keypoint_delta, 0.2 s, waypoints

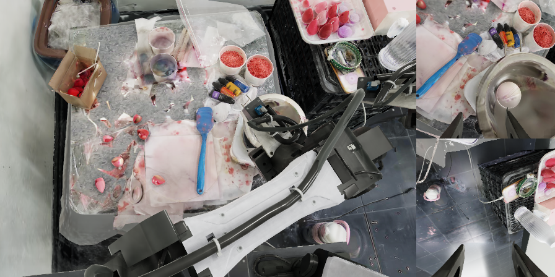R 353 427 197, 12 95 29, 8 -30 95, 53. L 135 550 156, -26 83 50, 78 -12 62, 46. Camera 682, 5 96 29, 100 -5 0

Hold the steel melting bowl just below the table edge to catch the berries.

R500500500500499504499502495 L492514510490505493496498498
